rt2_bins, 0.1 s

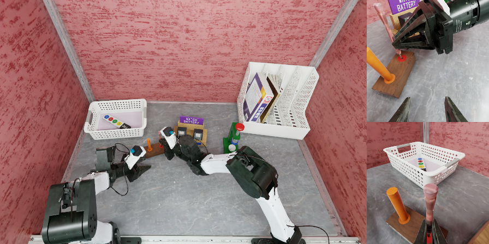R 419 152 86, 61 74 -27, 77 -63 2, 10. L 308 217 80, 51 -74 -45, -82 -57 0, 45. Camera -128 71 884, 64 -2 -77, 0 -100 2

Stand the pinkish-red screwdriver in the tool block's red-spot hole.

0 128 128 126 128 128 128 255 128 128 128 128 128 128 132
